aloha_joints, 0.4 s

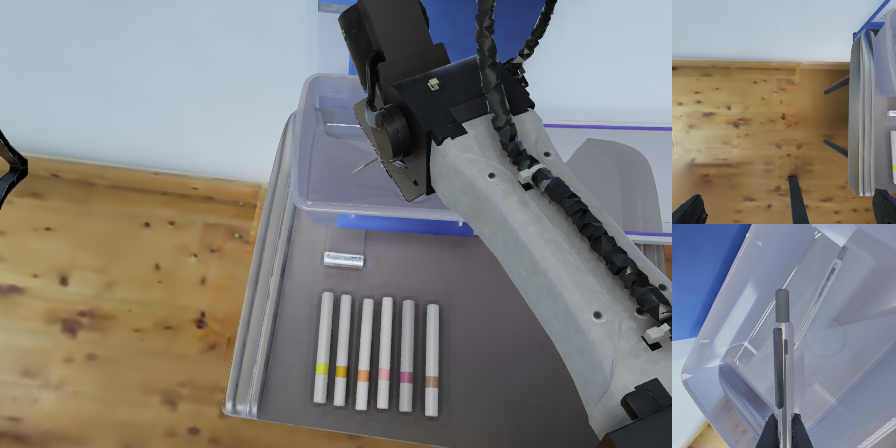R joints 27 108 90 -50 12 80, 411 -62 145, 43 -2 -90, -75 -57 -34, 9. L joints 13 77 98 -84 7 12, 274 273 316, 46 -2 -89, -1 -100 2, 93. Camera 102 -16 704, 36 3 -93, 8 -100 0
[0.230, 1.345, 1.715, -1.472, 0.123, 0.207, 1.00, 0.465, 1.879, 1.570, -0.870, 0.207, 1.391, 0.10]

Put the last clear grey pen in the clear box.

[0.230, 1.345, 1.715, -1.472, 0.123, 0.207, 1.00, 0.464, 2.193, 1.710, -0.760, 0.255, 1.670, 0.00]
